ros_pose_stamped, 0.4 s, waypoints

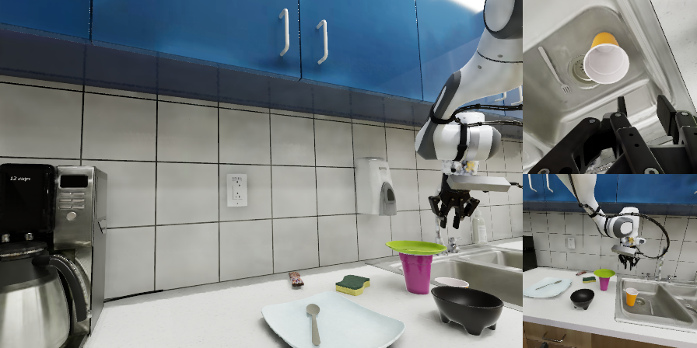R 587 -396 314, 28 -9 -96, 46 89 5, 36. Camera 14 457 417, 93 -35 8, -35 -94 -2
pose: {position: {x: 0.5871, y: -0.3963, z: 0.3137}, orientation: {x: 0.238, y: 0.960, z: -0.009, w: 0.147}}
gripper: {position: 0.0356}

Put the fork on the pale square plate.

pose: {position: {x: 0.5642, y: -0.5263, z: 0.2124}, orientation: {x: 0.136, y: 0.967, z: -0.017, w: 0.217}}
gripper: {position: 0.0357}
